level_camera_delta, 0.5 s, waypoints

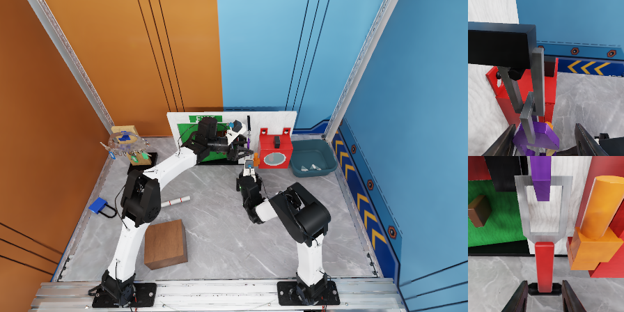R 50 791 569, -1 26 96, 100 0 1, 35. L 52 659 595, 96 24 12, 12 -2 -99, 61. Camera 888, -1 77 64, 100 1 0

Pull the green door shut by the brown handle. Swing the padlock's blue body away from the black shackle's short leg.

R499492466499500500501 L462490502503496500501
